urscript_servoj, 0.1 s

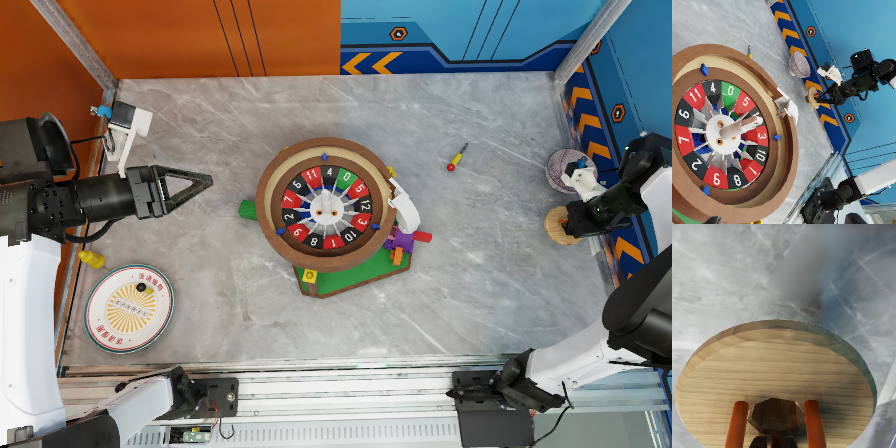R joints -29 105 80 -65 -1 -37, 296 -469 86, 1 0 -100, 14 -99 0, 6. L joints 10 78 83 -67 66 3, 293 205 339, 36 -86 -36, -41 -49 77, 53. Camera 33 21 837, 36 -1 -93, -3 -100 0
servoj([-0.5074, 1.8405, 1.3940, -1.1268, -0.0095, -0.6377]) # right
rq_move(239) # right
servoj([0.1765, 1.3530, 1.4438, -1.1627, 1.1515, 0.0590]) # left
rq_move(109) # left

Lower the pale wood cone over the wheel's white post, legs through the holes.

servoj([-0.3851, 1.7001, 1.3381, -0.9419, -0.1777, -0.3327]) # right
rq_move(255) # right
servoj([0.0115, 1.4509, 1.5138, -0.9298, 1.2628, -0.5476]) # left
